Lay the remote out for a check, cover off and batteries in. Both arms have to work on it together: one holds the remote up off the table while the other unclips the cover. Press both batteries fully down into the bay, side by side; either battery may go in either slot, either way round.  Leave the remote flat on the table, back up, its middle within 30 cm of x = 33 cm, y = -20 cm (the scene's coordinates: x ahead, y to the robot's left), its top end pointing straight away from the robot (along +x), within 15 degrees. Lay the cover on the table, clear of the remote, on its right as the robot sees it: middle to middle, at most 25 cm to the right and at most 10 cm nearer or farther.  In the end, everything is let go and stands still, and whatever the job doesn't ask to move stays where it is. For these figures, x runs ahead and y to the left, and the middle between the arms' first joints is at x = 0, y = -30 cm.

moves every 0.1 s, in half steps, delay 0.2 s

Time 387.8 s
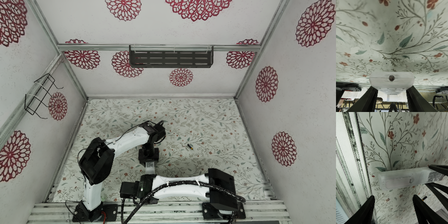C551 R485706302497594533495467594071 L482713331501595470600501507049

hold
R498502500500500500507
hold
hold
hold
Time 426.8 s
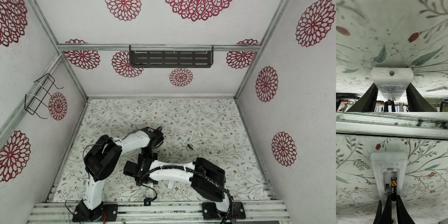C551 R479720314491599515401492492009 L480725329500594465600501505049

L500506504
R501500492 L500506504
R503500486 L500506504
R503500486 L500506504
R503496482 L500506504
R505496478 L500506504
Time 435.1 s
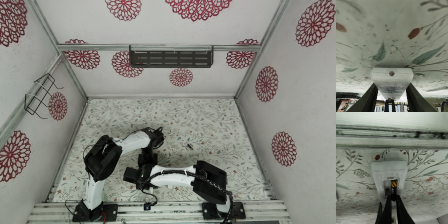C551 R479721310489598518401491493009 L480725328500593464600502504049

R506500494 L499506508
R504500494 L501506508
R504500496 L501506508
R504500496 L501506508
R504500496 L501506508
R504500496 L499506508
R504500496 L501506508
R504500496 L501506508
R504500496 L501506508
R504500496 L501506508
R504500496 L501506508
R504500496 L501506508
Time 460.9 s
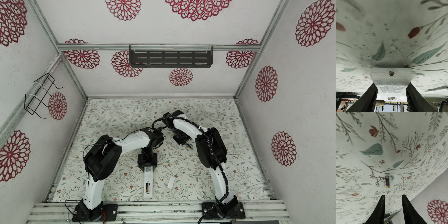C551 R536714367545589506573459555032 L480725328500593464600502504049

R502538498 L499506510
R502538500 L499506510
R502540498 L499506510
R504538498 L499506510
R506540498 L499506510
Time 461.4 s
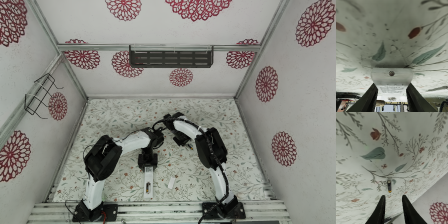C551 R536717367544589507573459555032 L480725328500593464600502504049

R506542498 L499506510
R506540496 L499506510
R506536494 L499506510
R506530494 L501506510
R506526494496496498500 L499506510
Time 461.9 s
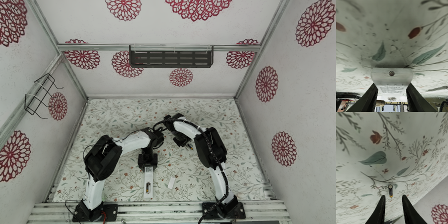C551 R537720368544589507573459555032 L480725328500593464600502504049

R506524494496496498500 L499506510
R506524494496496498500 L499506510
R504518496 L499506510
R500512500 L499506510
R500508500 L501506510
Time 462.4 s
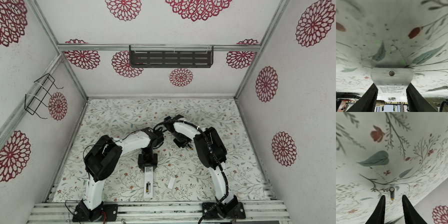C551 R537723367545589507573459555032 L480725328500593464600502504049

L499506510
L499506510
L499506510
L499506510
L499506510
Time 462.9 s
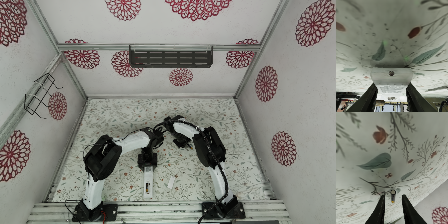C551 R537724367545589507572460556032 L480725328500593464600502504049

R504500498500500498493 L499506510
R508500497500502498493 L499506510
R506506498500502500495 L499506510
R504508500 L499506510
R502512500 L499506510
R498514502 L499506510
R498512502 L499506510
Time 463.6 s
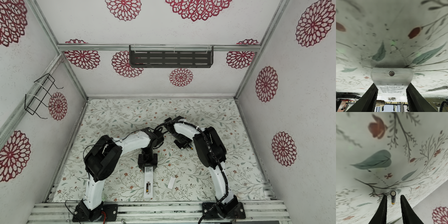C551 R538725366546589506572459556025 L480725328500593464600502504049

R496512502 L499506510
R496512500500500502475 L499506510
R496512500500500502475 L499506510
R496508500500500502492 L499506510
R496508500500500502492 L499506510
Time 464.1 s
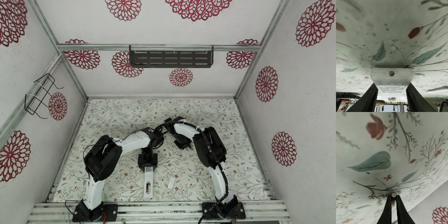C551 R539725367546589507572459556009 L480725328500593464600502504049

R496508500500500502492 L499506510
R496460500 L499506510
R496412500 L499506510
R496412500480462499492 L499506510
R496422502462422497492 L499506510
R502444494443390494492 L499506510
R501452492435374492492 L499506510
R500452496433366494492 L499506510
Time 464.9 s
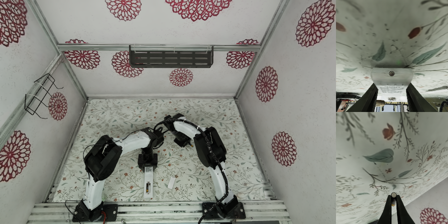C551 R538720367546588506553467578009 L480725328500593464600502504049

R498452498431362495492 L499506510
R498452498430360497492 L499506510
R498452498430360497492 L499506510
R504454470444388504492 L501506510
R508454439459416511492 L501506510
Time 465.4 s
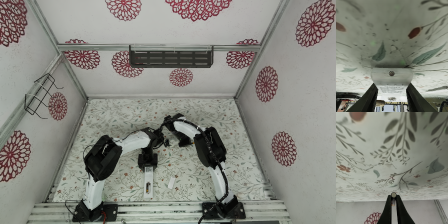C551 R539720367546589505475507597009 L480725328500593464600502504049

R511454421469442514492 L499506510
R499456418477454520492 L499506510
R485464421481460521492 L499506510
R479472417481462521492 L499506510
R468474416483464521492 L499506510
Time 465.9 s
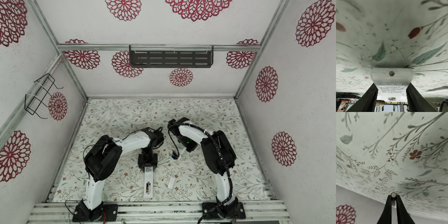C551 R543718354541591502440525576009 L480725328500593464600502504049

R460474414483464523492 L499506510
R461474418483468523492 L499506510
R454476417483468523492 L501506510
R450478417483468523492 L499506510
R449478419483468521492 L499506510
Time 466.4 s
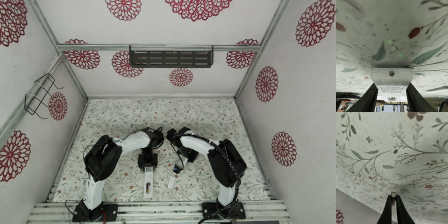C551 R538717338531595499423526559009 L480725328500593464600502504049

R443478420483468523492 L499506510
R441478422483468523492 L499506510
R443478424483470523492 L499506510
R439478424483470523492 L499506510
R435478424483470523492 L499506510
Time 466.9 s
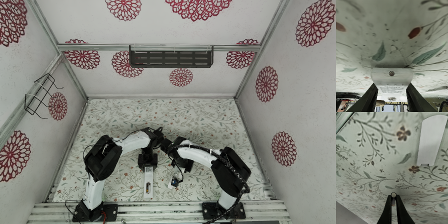C551 R527717324522597497410522538009 L480725328500593464600502504049

R435478428485470523492 L499506510
R433476428485470523492 L499506510
R429476431486468525492 L499506510
R430474434488470525492 L499506510
R420474441488468527492 L499506510
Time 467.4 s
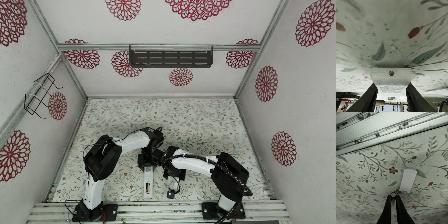C551 R516718312514599493403515517009 L480725328500593464600502504049

R410472448488468529492 L499506510
R413472456488470527492 L499506510
R407478464489480521492 L499506510
R412480470491490513492 L499506510
R414478476493496509492 L499506510
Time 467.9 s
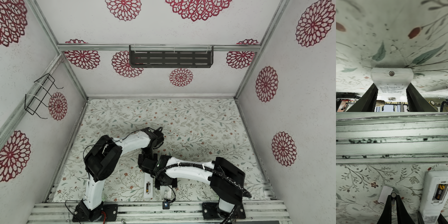C551 R502717303504599490400503498009 L480725328500593464600502504049

R443476480494498506492 L499506510
R455474483494502504492 L499506510
R463474484494504502492 L499506510
R459476485494504502492 L499506510
R467478482494504502492 L499506510
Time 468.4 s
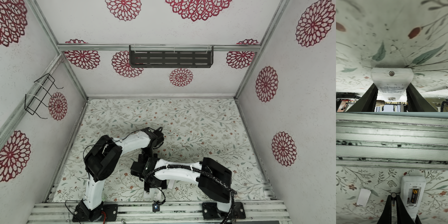C551 R490718302501599490400500494009 L480725328500593464600502504049

R475476482494504500492 L499506510
R479474483494504500492 L499506510
R477474483494504500492 L499506510
R477476483494502500492 L499506510
R479476483492502501492 L499506510
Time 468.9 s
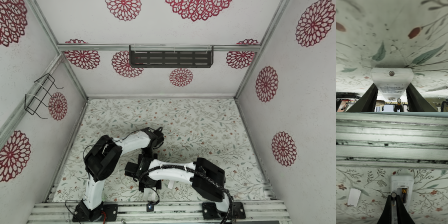C551 R484718302500600490400500494009 L480725328500593464600502504049

R487474485488502501492 L499506510
R493472484486504501492 L499506510
R497472484486502501492 L499506510
R499474484488502501492 L499506510
R499476488490502501492 L499506510
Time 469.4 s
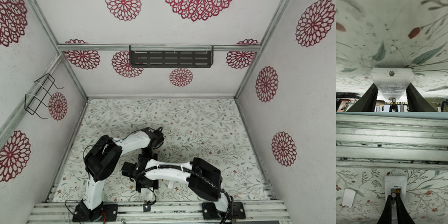C551 R482718301500599488400500494009 L480725328500593464600502504049

R499476488492502501492 L499506510
R497476488492502501492 L501506510
R497478490494502500492 L499506510
R499486492 L499506510
R504492496 L499506510
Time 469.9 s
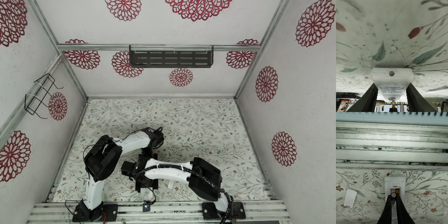C551 R482715300500599485400499494009 L480725328500593464600502504049

R502496498 L499506510
L501506510
R498496502 L499506510
R498496502 L499506510
R496496502 L499506510
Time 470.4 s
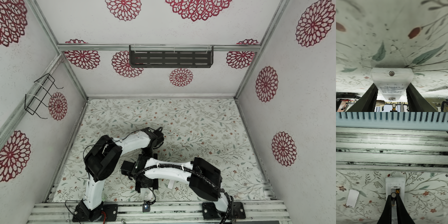C551 R482715299501599483400500495009 L480725328500593464600502504049

R498496502 L499506510
R498496502 L501506510
L499506510
L499506510
L499506510
L499506510
R498504504 L499506510
R498510506498502500492 L499506510
R498516506 L499506510
R498522504 L499506510
R498522500 L499506510
R500524496 L499506510
R504528496 L501506510
R506532496 L499506510
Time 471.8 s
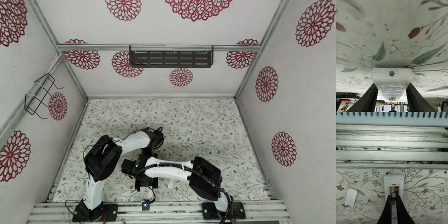C551 R481715301499599484400498496009 L480725328500593464600502504049

R508534493 L499506510
R508532493498498494492 L499506510
R508530493498498494492 L499506510
R508528493498498494492 L499506510
R508528493498500494492 L499506510
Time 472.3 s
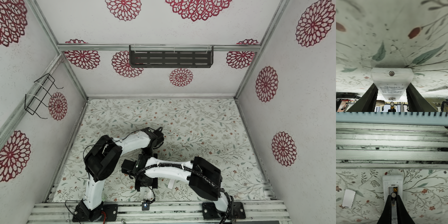C551 R481716301498599484400498496009 L480725328500593464600502504049

R510528493498498494492 L499506510
R510528493498498494492 L499506510
R510526493498500494492 L499506510
R504518496 L501506510
R502508498 L499506510
L499506510
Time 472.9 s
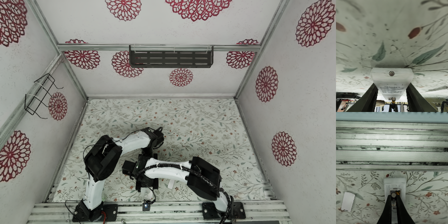C551 R482719301501599483400500496009 L480725328500593464600502504049

L501506510
L499506510
L499506510
R500500500 L499506510
R500502500498498500492 L499506510
R500502506 L501506510
R499504510 L501506510
R499504514 L499506510
R499504520 L499506510
R497500518 L501506510
R497500522 L501506510
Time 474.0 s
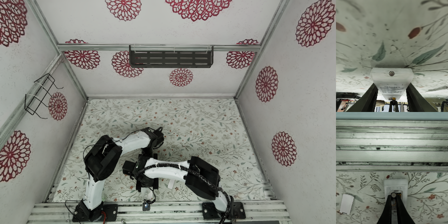C551 R482720301501598482400500497009 L480725328500593464600502504049

R498500526 L499506510
R498500526 L499506510
R498500524506498498492 L499506510
R497502522508498497492 L499506510
R497502522508498499492 L499506510
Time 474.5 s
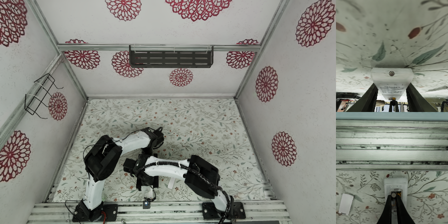C551 R482720302500598479400500497009 L480725328500593464600502504049

R497502522508498499492 L499506510
R497502522508498499492 L499506510
R495502520506498500492 L501506510
R495502520506498500492 L499506510
R497502516506498502492 L499506510
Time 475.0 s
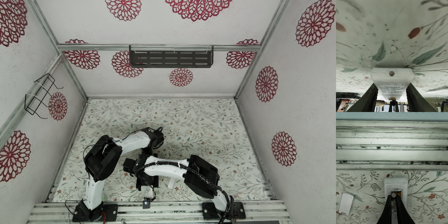C551 R482720302501598479400500497009 L480725328500593464600502504049

R497502512506498502492 L499506510
R497502508 L499506510
R497500508 L501506510
R497500508 L501506510
R497500508 L499506510
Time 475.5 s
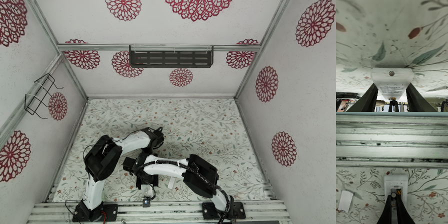C551 R482720303502598480400501495009 L480725329500593464600502504049

R497500508 L501506510
R497500508 L501506510
R496500506 L499506510
R496500506 L501506508
R496500506 L501506508
R496500506 L501506508
R498500506 L501506508
R498500504 L501506508
R500500504 L501506508
L501506508
L500506506
L500506506
R500502502510500497492 L500506506
R500504500518498493492 L500506506
R502506500523498490492 L500506506
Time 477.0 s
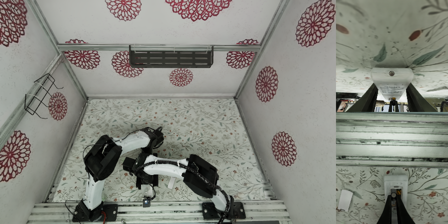C551 R482720303502598481400501495009 L479725329500593464600502504049

R500506500525498490492 L500506506
R500508500523502490492 L500506506
R500508500521502491492 L500506506
R500508502514504495492 L500506506
R500508502506504498492 L500506506
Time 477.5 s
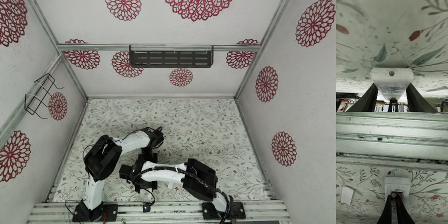C551 R482721303508600498401508491009 L479725329500593464600502504049

R498506502 L500506506
R502506502 L500506506
R502506500 L500506506
R502506500 L500506506
R502506500 L500506506
R502506500 L502506506
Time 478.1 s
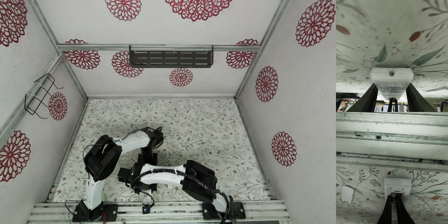C551 R482721303508600500401508492009 L479725329500593464600502505049

R502506500 L500506504
R502506500 L500506504
R502506500 L500506504
R502504500 L502506504
R502504500 L502506504
R502504500 L502506504
R502504500 L502506504
R502504500500500498514 L500506504
R502504500500500498509 L500506504
R502504500500500498506 L502506504
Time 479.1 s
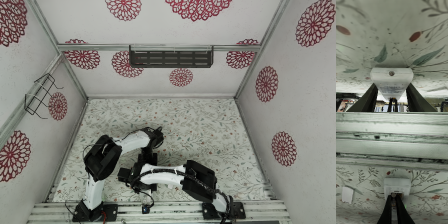C551 R482722303508600501401508493011 L479725329500593465600502505049

R507504486494500496500 L502506504
R509504477488500497500 L502506504
R508502469486500497500 L502506504
R506488466486502507500 L502506504
R504472464487502517500 L502506504
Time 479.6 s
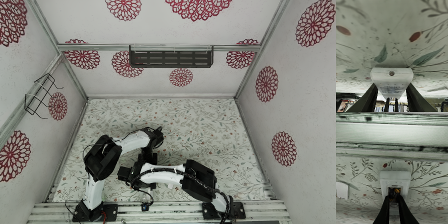C551 R481722307507600507400507494017 L479725329500594465600502504049

R506474466489502517500 L502506504
R504474466487500513500 L502506504
R504474470488500507483 L502506504
R506474474490500505483 L502506504
R498474474491500509495 L502506504
R500474474490498507500 L502506504
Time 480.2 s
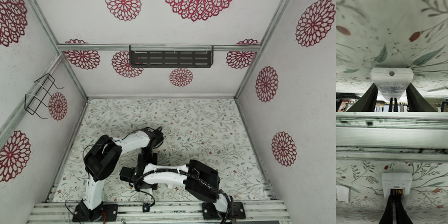C551 R481722306503600506400503496000 L479725329500594465600502504049

R501474480492498507500 L502506504
R501480484494498504500 L502506504
R505498488 L502506504
R507514491 L502506504
R508524497 L502506504
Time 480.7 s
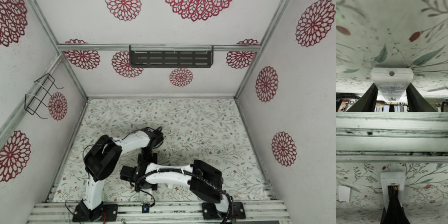C551 R480718304498600503400498496000 L479725329500594465600502504049

R502524504 L502506504
R499524508 L502506504
R499524510 L502506504
R499528510 L502506504
R501530510 L502506504
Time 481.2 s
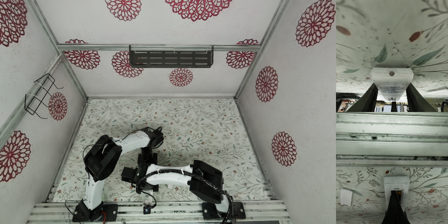C551 R482720303499600502400499496000 L479725329500594465600502504049

R499526510 L502506504
R499520510 L502506504
R497518510 L502506504
R499518510 L502506504
R501518510 L502506504
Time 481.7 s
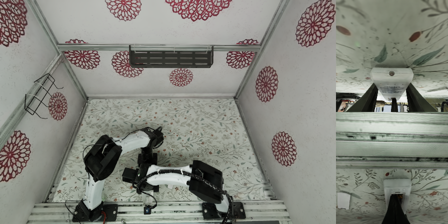C551 R482722303498600502400498496000 L479725329500594465600502504049

R501518510 L502506504
R501518508 L502506504
R502516506 L502506504
R502516506 L502506504
R502516506 L502506504
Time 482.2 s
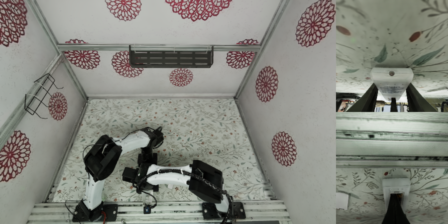C551 R482722304498600501400498495000 L479725329500594465600502504049

R502514506 L502506504
R500514504 L502506504
R500514504 L502506504
R502514504 L502506504
R502514504 L502506504
R502514504 L502506504
R502514504 L502506504
R502514504 L502506504
R500514504 L502506504
R498498504 L502506504
R494482502 L502506504
R493482520 L502506504
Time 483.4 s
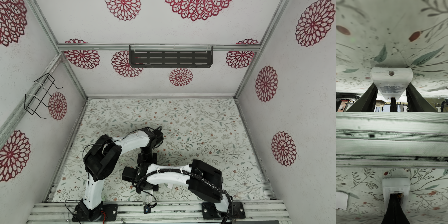C551 R482722304498600501400498495000 L479725329500594465600502504049

R490482535 L502506504
R489482545 L502506504
R491482539 L502506504
R493490520 L502506504
R496496506 L502506504
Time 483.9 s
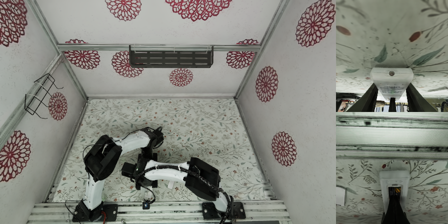C551 R480722309499600500400499496000 L479725329500594465600502504049

R498494502 L502506504
R500500502 L502506504
R500506500 L502506504
R502508500 L502506504
R502512500 L502506504
R504518500 L502506504
R504520500 L502506504
R504520500 L502506504
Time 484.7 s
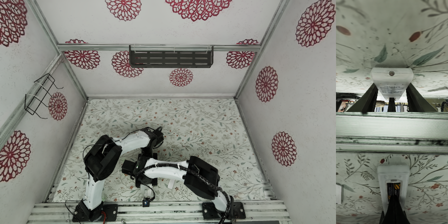C551 R480722310499600500400499495000 L479725329500594465600502504049

R504518500 L502506504
R504518500 L502506504
R504518500 L502506504
R504518500 L502506504
R504518500 L502506504
R504518500 L502506504
R504518500 L502506504
R504518500 L502506504
R504518500 L502506504
R504518500 L502506504
R504518500 L502506504
R504518500 L502506504
R502494500508500497500 L502506504
R498468500514500499500 L502506504
R506444502524500498500 L502506504502498500526
R514418505536502500500 L502506504502498500526
R544414505530512502500 L502490500500498500518
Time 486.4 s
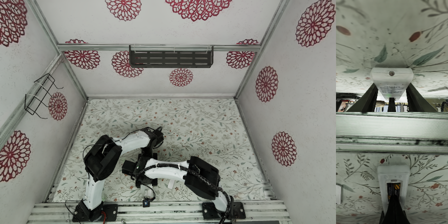C551 R480722310499600503400500494000 L480726330500594467600501504056

R569414505522524505500 L499474492
R592428504512532505500 L501462492
R574446503508530503500 L502460494
R568444504506522504540 L501430492
R562436500506512504540 L503402488494496498500
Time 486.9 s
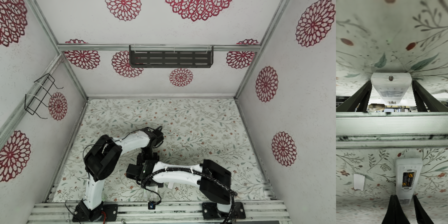C551 R492714310502599514400501503000 L479726332500595469600502503073

R548442499504508504525 L489392483498496498500
R532450498504506504500 L472396474500494498500
R516466497504504504500 L462406466500496500500
R512474497 L458422465496494500500
R512474497 L459438463492494503500
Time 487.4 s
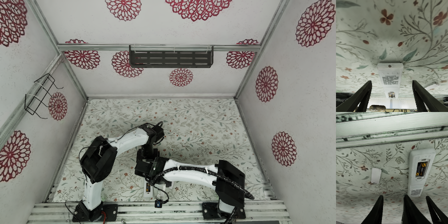C551 R498709310502599515400501507039 L479716335501597477600500502073

R510474497 L461448462492494503500
R510476497 L467448462492496501500
R506484498 L472446464494496498500
R502492498 L472444466494496498500
L472446466494498498500
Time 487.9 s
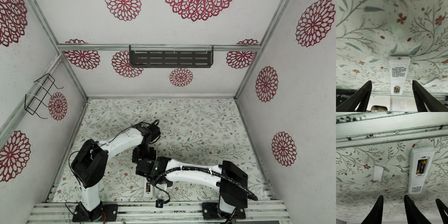C551 R499706310501599517400499509039 L475713335499598481600502504073

L476452466492498499500
L480456465488498499500
L484460463488498499500
L486460463486498499500
L486462463488498499500
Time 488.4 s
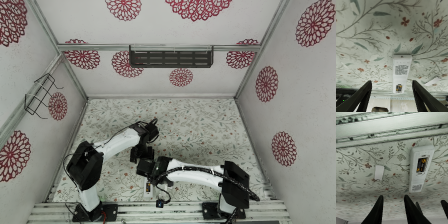C551 R500705310501599517400499510039 L473711335499599484600502504073

L488462465488498497500
L488464467488498497500
L490474471488498499500
L492486476488498501500
L497494486492498503500
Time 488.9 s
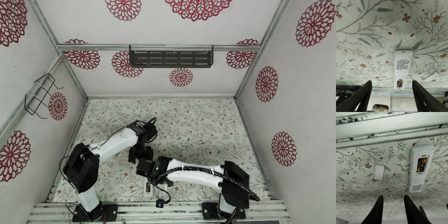C551 R500705310501599517400499510039 L472707332500598482600501504073

L500496494
hold
L502498504
L504500506
L502502504
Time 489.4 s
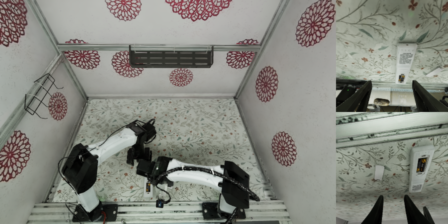C551 R500705310501599517400499510039 L471706330499598478600502505073

L502502504
hold
hold
hold
L500504502
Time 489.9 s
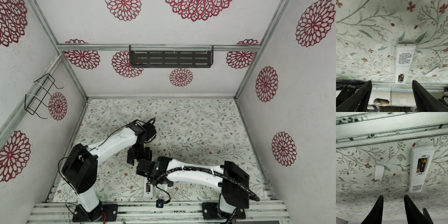C551 R500706310501599517400500509039 L471705330500598478600501505073

hold
hold
hold
hold
hold
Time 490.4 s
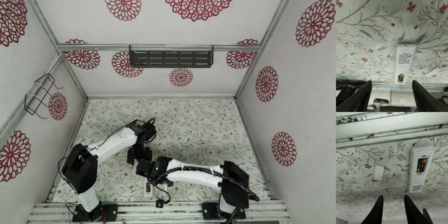C551 R500706310501599517400499509039 L471705330500598478600501505073

hold
hold
hold
hold
hold
